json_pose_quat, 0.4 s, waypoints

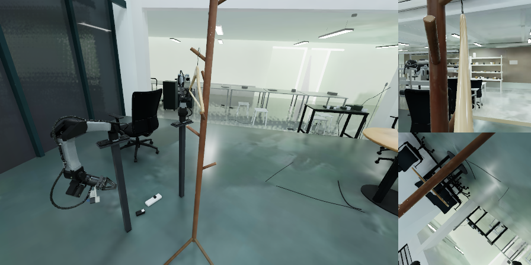R 257 -431 716, 57 72 -40, -68 13 -72, 60. L 363 51 1253, 76 -51 41, -55 -83 -1, 12. Camera 1148 -680 1417, -63 67 -38, 71 70 5
{"right": {"position": [0.257, -0.431, 0.716], "rotation": [0.549, -0.659, 0.515, -0.002], "gripper": 0.060}, "left": {"position": [0.363, 0.051, 1.253], "rotation": [0.239, 0.517, -0.161, 0.806], "gripper": 0.012}}

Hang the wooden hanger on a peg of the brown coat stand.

{"right": {"rotation": [0.551, -0.659, 0.513, 0.001]}, "left": {"position": [0.369, 0.063, 1.233], "rotation": [0.240, 0.518, -0.155, 0.806], "gripper": 0.000}}
